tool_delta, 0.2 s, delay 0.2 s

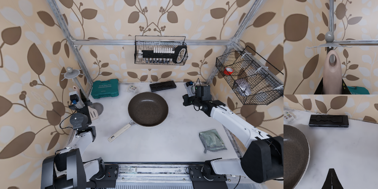R 287 601 467, -20 64 74, 97 0 26, 0. L -357 464 401, -35 -37 86, 92 4 40, 24. Camera 800, 0 77 63, 100 1 0

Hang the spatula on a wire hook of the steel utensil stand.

R500500500 L506497522501501501476
